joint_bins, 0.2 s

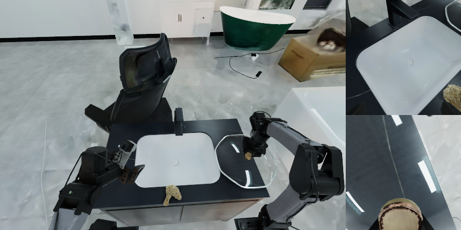R joints -7 99 70 -60 0 20, 306 -342 63, 1 0 -100, -45 -90 -1, 34. L joints -11 42 44 -42 24 18, 230 202 211, 61 -52 -59, -64 -77 1, 82. Camera -62 64 808, 66 -4 -75, -6 -100 0

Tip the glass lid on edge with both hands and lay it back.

128 128 128 128 127 128 0 128 128 128 129 128 128 230
